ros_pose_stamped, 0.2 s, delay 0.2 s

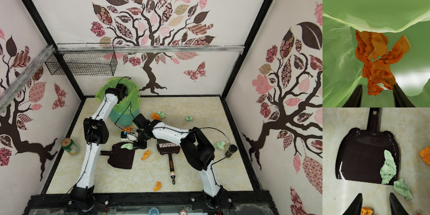R 276 95 91, -2 55 -83, 100 2 -1, 42. L 536 223 67, 20 13 -97, -34 -92 -20, 46. Camera -127 -53 901, 65 -1 -76, -2 -100 0
right_pose: {position: {x: 0.2762, y: 0.0945, z: 0.0907}, orientation: {x: -0.670, y: -0.683, z: -0.201, w: 0.209}}
right_gripper: {position: 0.0419}
left_pose: {position: {x: 0.5362, y: 0.2231, z: 0.0670}, orientation: {x: -0.976, y: 0.182, z: -0.087, w: 0.085}}
left_gripper: {position: 0.0456}

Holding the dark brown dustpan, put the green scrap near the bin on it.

right_pose: {position: {x: 0.3122, y: 0.0891, z: 0.0785}, orientation: {x: -0.626, y: -0.747, z: -0.142, w: 0.174}}
right_gripper: {position: 0.0657}
left_pose: {position: {x: 0.5439, y: 0.2252, z: 0.1060}, orientation: {x: -0.966, y: 0.193, z: -0.132, w: 0.106}}
left_gripper: {position: 0.0457}
